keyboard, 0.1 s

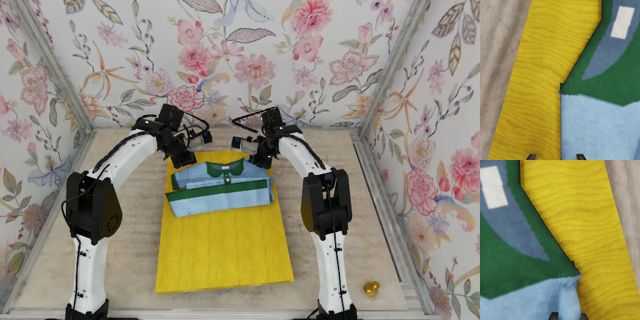R 45 776 651, -42 84 34, 19 -28 94, 12. L -159 747 628, 35 87 34, 36 21 -91, 24. Camera 877, 0 77 64, 100 0 0

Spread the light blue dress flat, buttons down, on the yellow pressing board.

R> x4 L> f4
